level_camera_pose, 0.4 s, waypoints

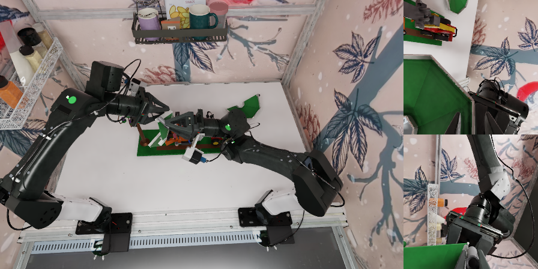R -92 503 371, -95 -29 -12, 31 -94 -14, 12. L -113 515 428, 80 53 28, 50 -85 19, 26. Camera 893, 0 83 55, 100 0 0
R477626343405471488531406486012 L472629357580553528550415519026

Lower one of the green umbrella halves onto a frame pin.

R477626343405470489531406486000 L472629357580553527550415518021
